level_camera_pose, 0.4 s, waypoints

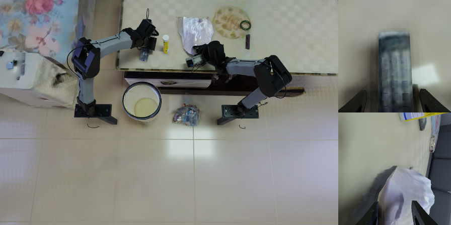R 152 901 557, -54 52 66, -25 -85 46, 45. L -123 922 627, 12 84 53, 96 3 -26, 73. Camera 1409, 0 98 21, 100 0 0
R538725389446552566475415546045 L469730407512584553596503474073

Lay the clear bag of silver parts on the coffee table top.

R540727387446552566475415546047 L462715410510583555598502480074
